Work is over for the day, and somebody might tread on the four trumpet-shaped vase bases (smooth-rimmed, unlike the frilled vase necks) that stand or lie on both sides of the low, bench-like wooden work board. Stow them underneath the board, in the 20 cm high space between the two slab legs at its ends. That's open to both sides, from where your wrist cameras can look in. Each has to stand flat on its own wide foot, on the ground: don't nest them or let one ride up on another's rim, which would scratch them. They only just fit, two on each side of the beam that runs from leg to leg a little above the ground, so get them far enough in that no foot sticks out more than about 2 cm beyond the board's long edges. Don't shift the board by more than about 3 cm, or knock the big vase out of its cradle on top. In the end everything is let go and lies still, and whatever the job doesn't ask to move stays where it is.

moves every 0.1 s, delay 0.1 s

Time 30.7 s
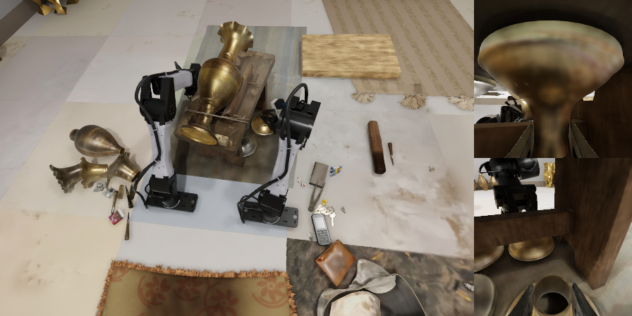C560 R516697414425512565565501576035 L478699430577564496503502600033

R501499501500500500466 L496500503
R501498501500500500466 L497500504
L498500505
R498493503 L498500505
R497488504 L498500505
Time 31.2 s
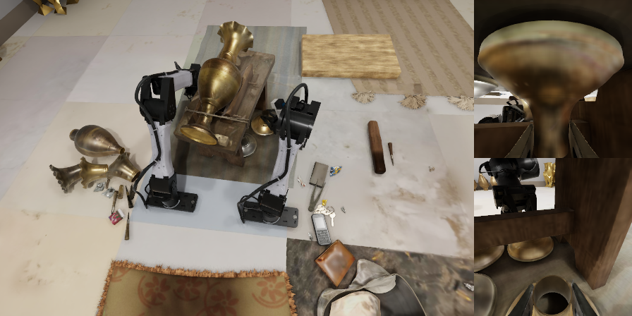C560 R516697414425512565565501576035 L478699429577564495504503600033

R487488508 L498500505
R479488511 L498500505
R481488511 L498500505
R479490510 L498501504
R482490509 L499503502
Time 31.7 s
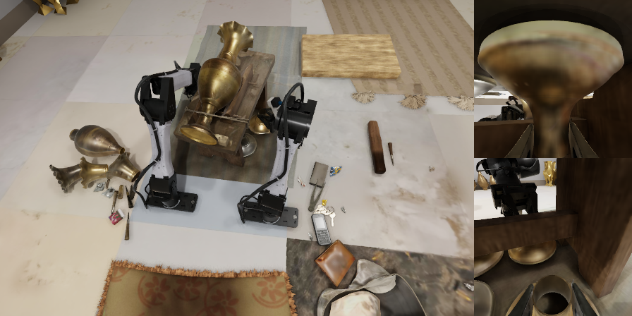C560 R512696416425513565566502575035 L478698431577564496504501600033

R481491509 L499504500
R482492508 L500505499
R485494507 L500505499
R486495506 L500504499
R486496506 L500504499
